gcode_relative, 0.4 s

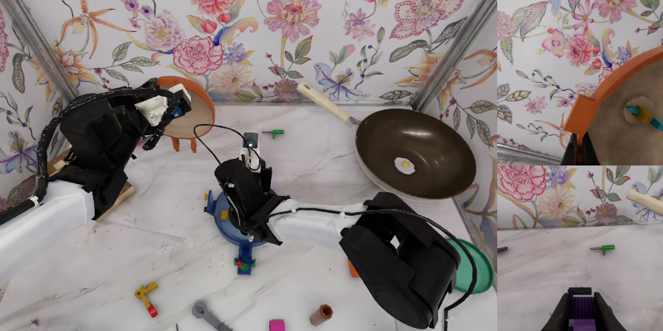R 448 -5 111, 95 -6 -31, -7 -100 -2, 25. L 478 191 311, 98 -21 2, -7 -39 -92, 5. Camera 8 8 696, 58 -1 -81, 0 -100 1

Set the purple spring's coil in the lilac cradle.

T1 G91 G1 X-0.3 Y-0.1 Z0.4 A0.0 B0.0 C0.0 S0.0
T2 G91 G1 X0.0 Y0.0 Z0.0 A0.0 B0.0 C0.0 S0.0
